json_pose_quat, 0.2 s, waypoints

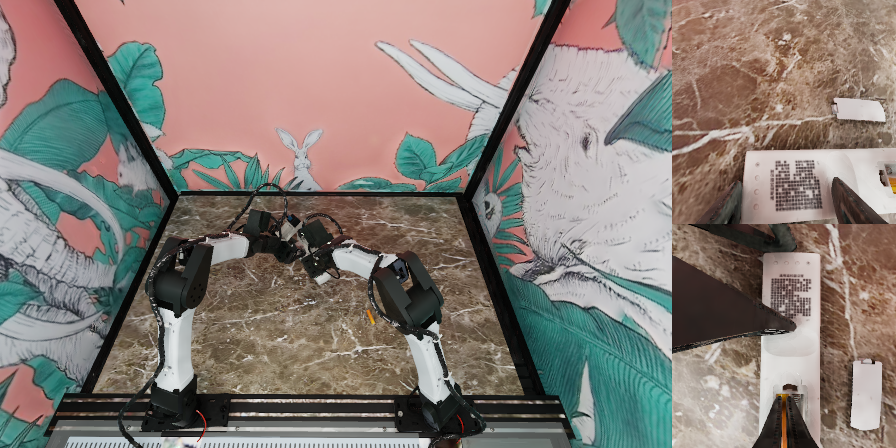R 405 14 35, 37 29 -88, 60 -80 -1, 5. L 476 73 27, 36 -67 -65, -80 -58 16, 65. Camera -119 -57 880, 63 0 -77, 1 -100 0
{"right": {"position": [0.405, 0.014, 0.035], "rotation": [0.082, -0.920, -0.305, -0.230], "gripper": 0.005}, "left": {"position": [0.476, 0.073, 0.027], "rotation": [0.252, 0.824, -0.382, 0.333], "gripper": 0.065}}

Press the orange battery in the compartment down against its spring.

{"right": {"position": [0.412, 0.019, 0.054], "rotation": [0.088, -0.914, -0.304, -0.254], "gripper": 0.004}, "left": {"rotation": [0.252, 0.824, -0.383, 0.334], "gripper": 0.063}}
